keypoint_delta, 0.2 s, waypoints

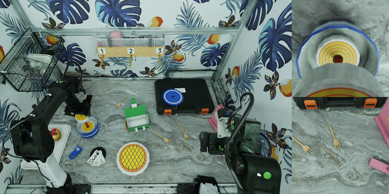R 252 569 264, -1 76 65, 100 0 1, 94. L -346 754 481, 3 100 7, 100 -3 -4, 77. Camera 898, 0 78 63, 100 0 0

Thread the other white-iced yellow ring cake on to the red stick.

R500500500500500500500500499 L504513501491502482500499482
